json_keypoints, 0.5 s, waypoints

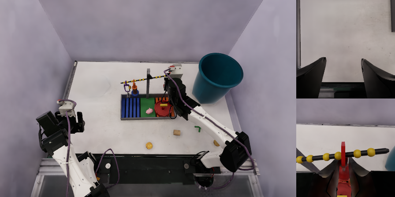R 410 -110 286, 98 4 -19, 4 -100 0, 14. L 186 365 202, 76 -1 -65, 0 -100 1, 63. Camera -116 20 987, 49 -2 -87, 0 -100 2
{"right": {"points": [291.9, -114.4, 308.3, 409.1, -93.1, 285.6, 410.4, -127.1, 285.8]}, "left": {"points": [94.9, 366.2, 279.6, 186.1, 323.7, 202.2, 186.2, 407.1, 201.4]}}

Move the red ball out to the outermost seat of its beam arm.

{"right": {"points": [292.0, -142.8, 308.4, 409.3, -128.1, 285.5, 410.1, -148.1, 285.9]}, "left": {"points": [94.4, 365.9, 279.3, 186.1, 323.9, 201.9, 186.0, 407.8, 201.7]}}
